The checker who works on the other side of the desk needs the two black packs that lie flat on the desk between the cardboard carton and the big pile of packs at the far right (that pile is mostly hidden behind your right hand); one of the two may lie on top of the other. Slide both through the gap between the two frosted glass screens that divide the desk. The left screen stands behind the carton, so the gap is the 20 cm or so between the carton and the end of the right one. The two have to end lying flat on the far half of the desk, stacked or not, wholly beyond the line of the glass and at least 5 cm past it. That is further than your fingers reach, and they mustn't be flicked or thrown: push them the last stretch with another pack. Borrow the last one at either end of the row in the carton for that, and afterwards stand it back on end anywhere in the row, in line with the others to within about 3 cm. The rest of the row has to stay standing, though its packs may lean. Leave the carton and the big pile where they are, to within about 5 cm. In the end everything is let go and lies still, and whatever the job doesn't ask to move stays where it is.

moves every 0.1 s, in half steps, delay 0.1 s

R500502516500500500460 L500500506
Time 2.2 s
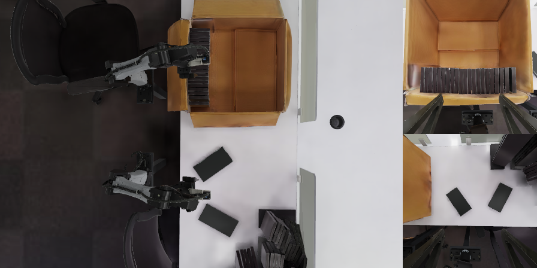C592 R481922188550587502501501400093 L478922324548588500498501400093

R500502534500500498460 L500500512
R500506568500502496460 L500500526
R500504594500504494472 L502500538
R500502620500508490482 L504500548
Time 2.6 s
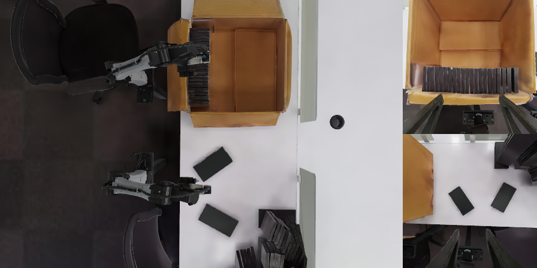C592 R481924195549587503505501400038 L478922327547588501500501400093

R502500630502514486495 L504496552498506498500
R506504636502520486500 L504494552498508498500
R510504634502524484500 L502492550498510498500
R516506634502526484500 L502494542498512498500
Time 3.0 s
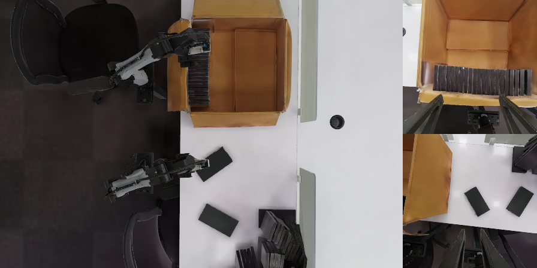C592 R479925221551586506511500401026 L478923338547588503503501400093

R522504636502528484500 L500496538498512498500
R522494638504528480500 L500496526496510498500
R522490640506526480500 L500494516496510498500
R518492640506524480500 L502494502496510498500
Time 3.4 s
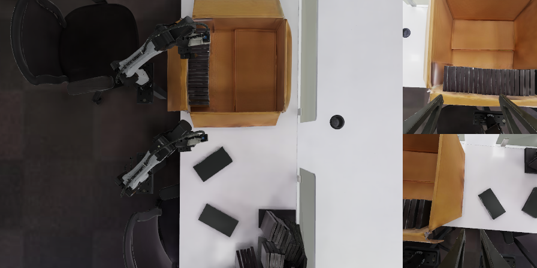C592 R479929247554584503508498400026 L478923346547588502502502400093

R514494640504520482500 L500494494496508498500
R510506632502518488500 L500494490496506498500
R508518624500516494500 L500494492496504498500
R506546584498516512500 L500494492
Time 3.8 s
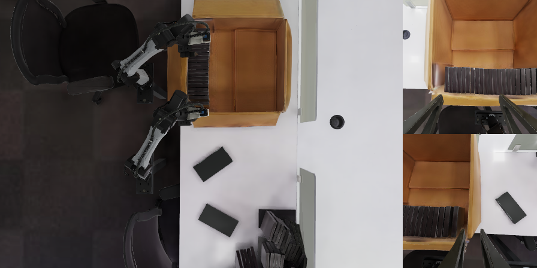C592 R481930274559581504504502400026 L478923346547588501500502400093

R504570552494514530500 L500494492
R496582514494510542500 L500496494
R492582498496506546500 L500498496
R486568486496504542500
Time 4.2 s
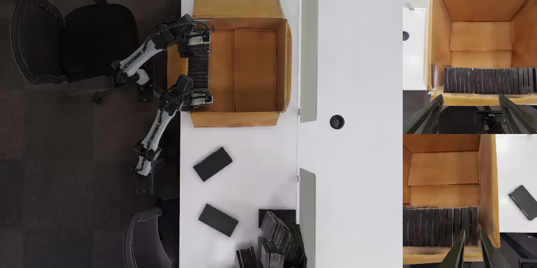C592 R483940286549587501499501400026 L478922346548588500498501400093

R486552490498502534500
R484538496496500524500
R488524498496498516500
R490514498496498510500
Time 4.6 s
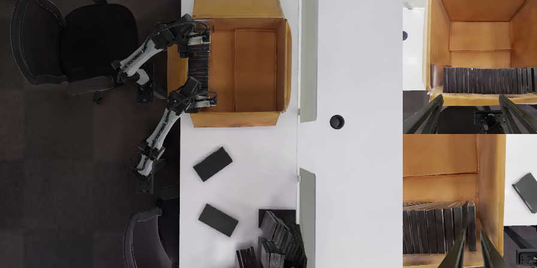C592 R482947284537593500497501400026 L478922345548588499498500400093

R492508496498498506500
R494506496
R494506496
R496504496
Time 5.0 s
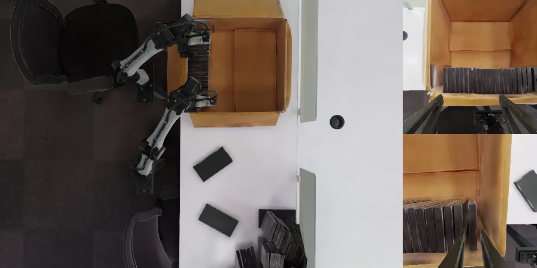C592 R482947284534594501497502400026 L478922345548588499498500400093

R496504496
R498504496
R498504498
hold
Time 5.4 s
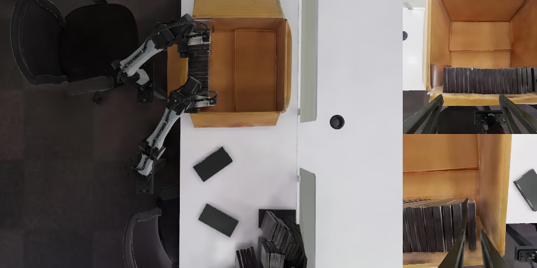C592 R481947284534594500497501400026 L478922345548588499498500400093

hold
hold
hold
hold
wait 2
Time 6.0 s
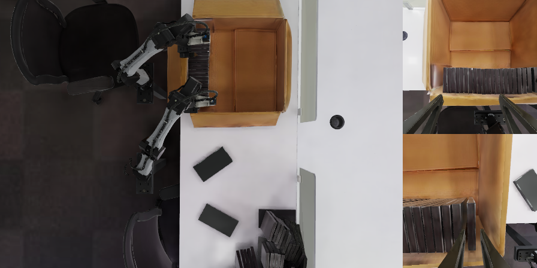C592 R481948284533594500498500400026 L478922345548588499498500400093

hold
R504506500
R506512500
R506518502
R508516504
R508512506506500496500
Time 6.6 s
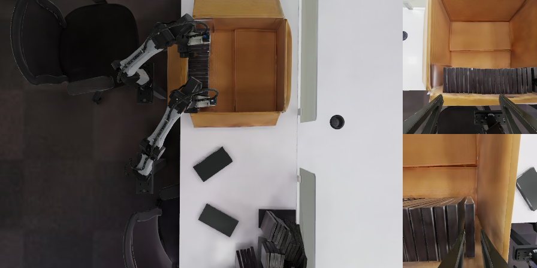C592 R481951283531595497498497400026 L478922345548588499498500400093

R508504506508500494500
R508496504512500492500
R508490502512500492500
R508482502514500490500
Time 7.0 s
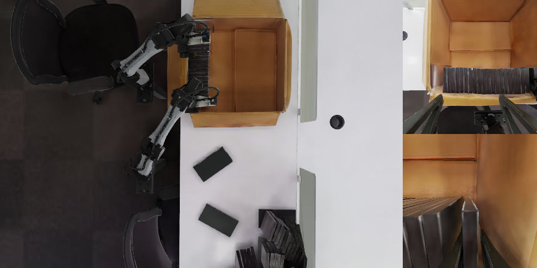C592 R480960283529595493499493400026 L478922345548588499498500400093

R510474506514500490500
R508476506514500490500
R510478504512502492500
R508482502512502492500
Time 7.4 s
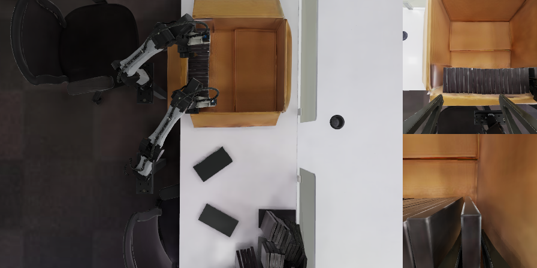C592 R481962282530595495499495400026 L478922345548588499498500400093

R508480502512502492500
R506476502512502492500
R504472504510500492500
R504472502510500494500
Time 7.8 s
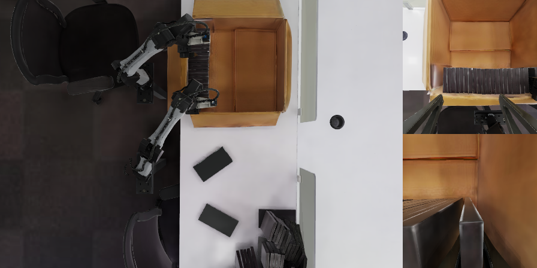C592 R481963282531595496499496400026 L478922345548588499498500400093

R504472502508500494500
R504472502508500494500
R502472502508500494500
R502472502508502494500
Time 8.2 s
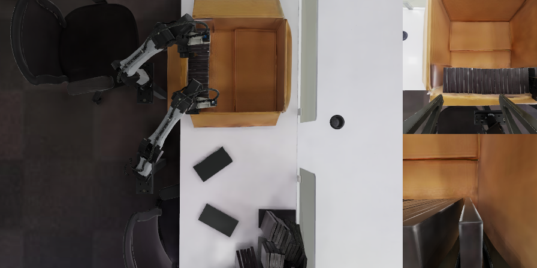C592 R481963282531595496499496400026 L478922345548588499498500400093

R502478502506502496500
R502488502
hold
hold
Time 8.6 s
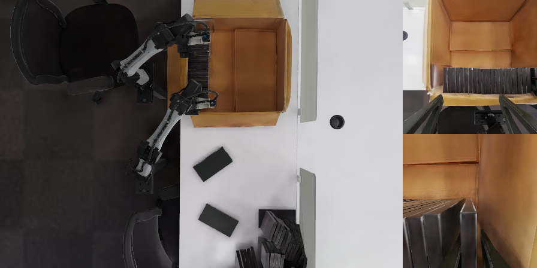C592 R481960282533594499499500400026 L478922345548588499498500400093

hold
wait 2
R502504500
R500506498
R500508498
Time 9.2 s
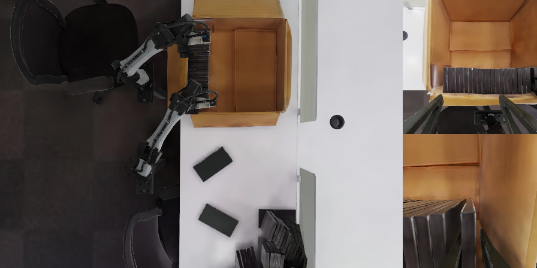C592 R482959283534594500499501400026 L478922345548588499498500400093

R500510498
R500508498
R500508498
R500508498
R500508500
R500508498
R500506498
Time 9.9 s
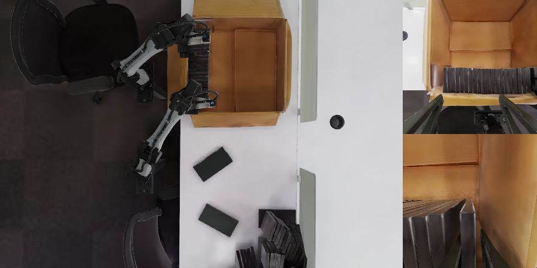C592 R482959283533594500498500400026 L478922345548588499498500400093

hold
R500502498500500500474
R500502498500498500474
R500502498498498500486
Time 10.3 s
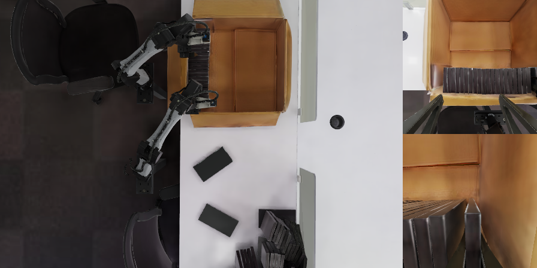C592 R482959283534594500498501400015 L478922345548588499498500400093

R498502496498498500486
R498502496498498500486
hold
R498502496
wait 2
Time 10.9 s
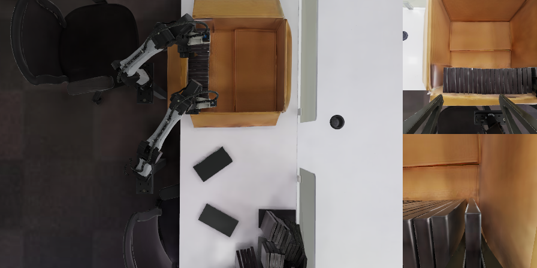C592 R482959283534594500498501400015 L478922345548588499498500400093

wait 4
R500484496498498494490
R500466496498498490490
R504428494498498476490
R510388492498500462490
R510346496502500444490
R506320500506498430490
R500312494506500422490
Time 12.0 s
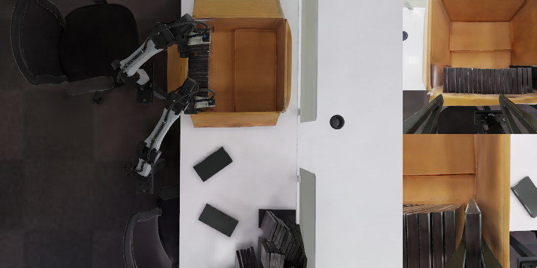C592 R483950282546589497499497400015 L478922345548588499498500400093

R502310488506502416490
R506310488508504412490
R510312488510506410490
R510314488510506410490
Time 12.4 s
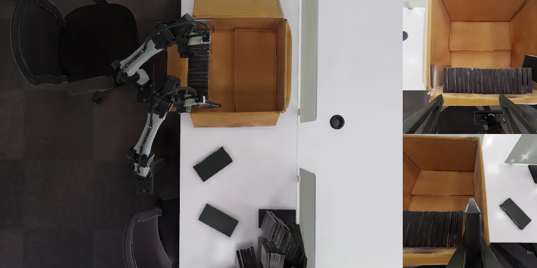C592 R481929283574567498502496400015 L478922345548588499498500400093

R508316486508506410490
R526342440508518422490
R542364392510530436490
R556404350512540460490
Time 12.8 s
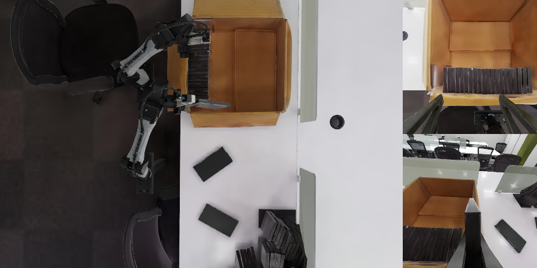C592 R483912280593538497501492400015 L478922345548588499498500400093

R564434328516546478490
R558480330516542500490
R546520342516534516490
R530550350520528532490
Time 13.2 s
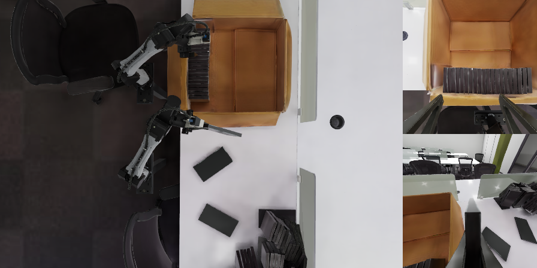C592 R494907253592531475476493403015 L478922345548588499498500400093

R518568354526526540490
R494574358534528544490
R476578362538530546490
R452576376542532544490
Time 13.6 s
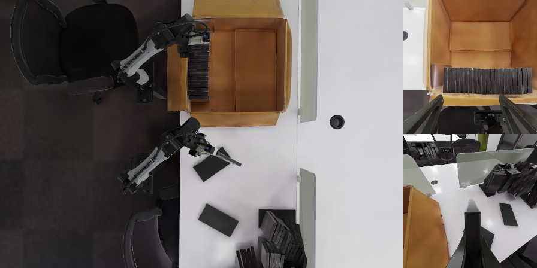C592 R499920225576552460458492409015 L478922345548588499498500400093

R438572386546534542490
R424566404548536540490
R416558414550540536490
R408552430550542534490
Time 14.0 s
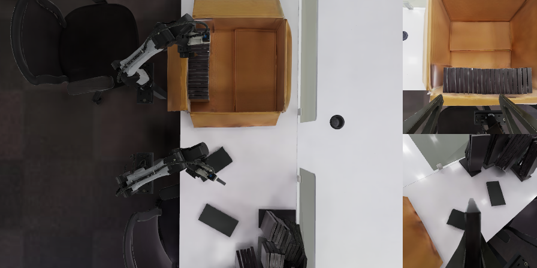C592 R491933203550575457440494420015 L478922345548588499498500400093

R404550440550544532490
R414560458546538526490
R428572470540532520490
R456580492530518510490
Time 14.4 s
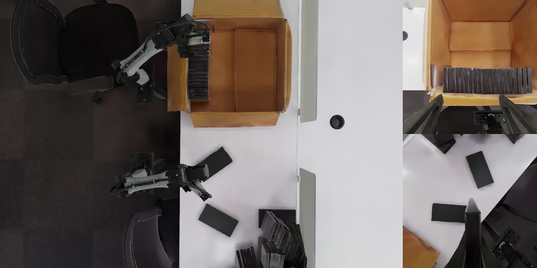C592 R477944190524590464423495436015 L478922345548588499498500400093

R488578508520508500490
R512560516514502488490
R526544516510502482490
R530514512508502480490
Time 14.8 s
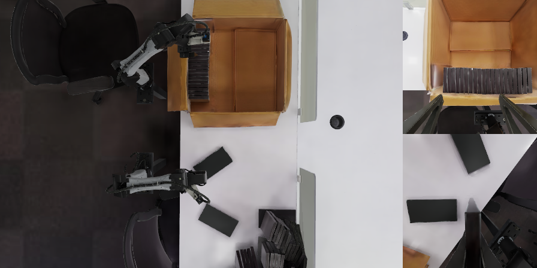C592 R470959188512595470420491441015 L478922345548588499498500400093

R528496510506502480490
R532496512506502482490
R532496512506500484490
R528496512506500486490
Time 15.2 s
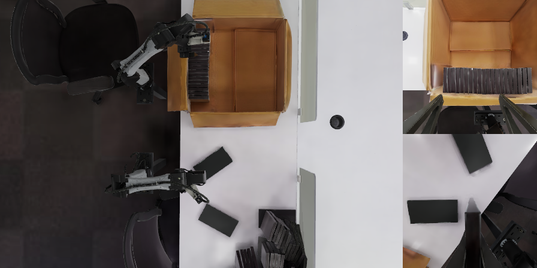C592 R470961188514594470419494441015 L478922345548588499498500400093

R524496510506502486490
R518496510506502490490
R510496506504500494490
R506496504
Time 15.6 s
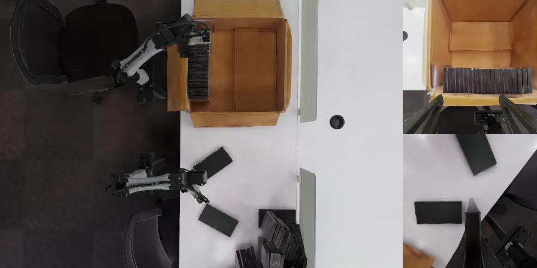C592 R473961188518594472419498441015 L478922345548588499498500400093

R506496504
R510492518502504496490
R514486530502506496490
R524486542500510496490
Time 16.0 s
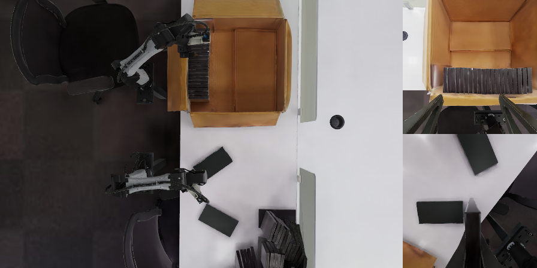C592 R474961190519594473419500442015 L478922345548588499498500400093

R530486542500514498490
R532488544498524500490
R532490546496532502490
R538488550494540502490
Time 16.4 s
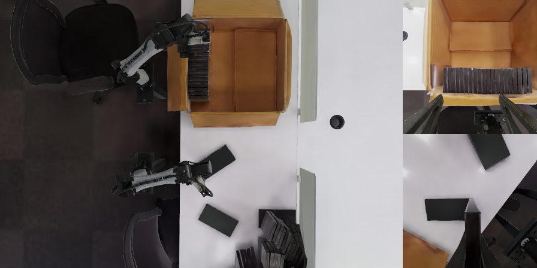C592 R480961199520595475416504446015 L478922345548588499498500400093

R540488550492544504490
R542488546492548502490
R540488542492548502490
R540490536490548500490
